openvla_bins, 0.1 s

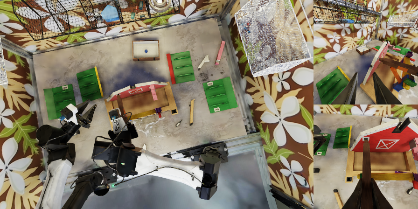R -143 70 666, -17 -55 82, 96 -27 2, 18. L -282 -1 661, 58 -78 23, 81 57 -11, 34. Camera 867, 0 -8 -100

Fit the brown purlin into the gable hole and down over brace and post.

128 126 128 128 128 128 0 128 128 128 128 128 128 94
